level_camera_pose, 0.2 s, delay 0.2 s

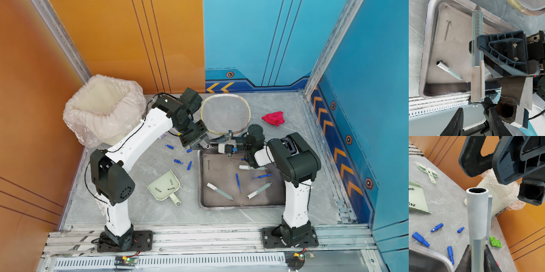R 5 763 464, -100 1 6, 3 -69 72, 14. L -13 696 411, 50 86 -7, 80 -43 41, 30. Camera 912, -2 84 55, 100 2 0
R501691366400501506503431572014 L497674353550586493580457541030

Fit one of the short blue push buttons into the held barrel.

R502688372400501508506439579000 L491677355540592497589462526030
